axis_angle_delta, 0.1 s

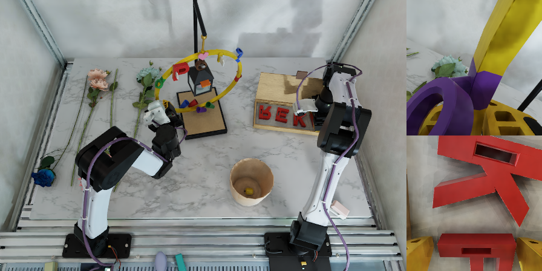R 450 -442 19, -2 1 -100, 100 5 -2, 69. L 431 120 144, 98 22 4, 19 -91 38, 12. Camera -158 -9 950, 50 -1 -87, -1 -100 1

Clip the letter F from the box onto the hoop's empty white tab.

right position: 0.0 0.0 0.0; gripper: 2.7
left position: -0.1 -0.3 -0.2; rotation: 0.55 0.36 -0.75 0.8; gripper: 0.0
